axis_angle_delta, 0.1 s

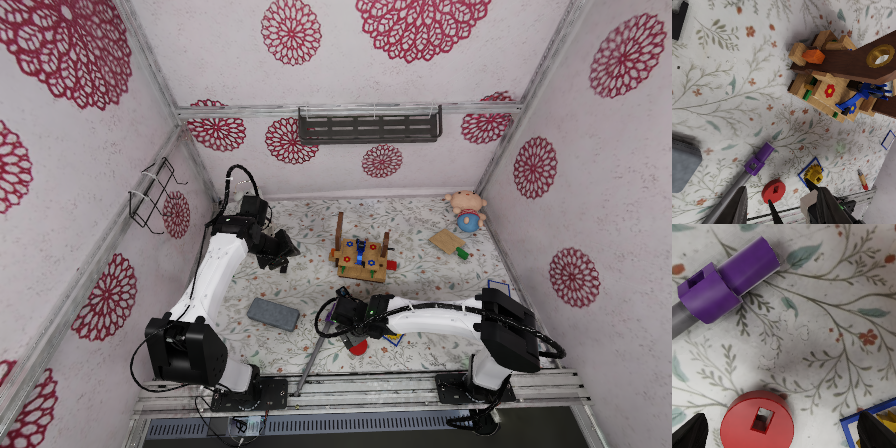R 162 4 63, 30 11 -95, 49 -87 6, 85. L 310 189 223, 26 -46 -85, 29 -80 53, 41. Camera -133 65 891, 64 -1 -77, -3 -100 -1

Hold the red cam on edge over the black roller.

right position: -2.3 0.1 0.4; rotation: 0.21 0.49 0.84 5.1; gripper: 8.6
left position: 0.0 0.0 0.0; rotation: 0.58 -0.74 -0.34 0.1; gripper: 4.0
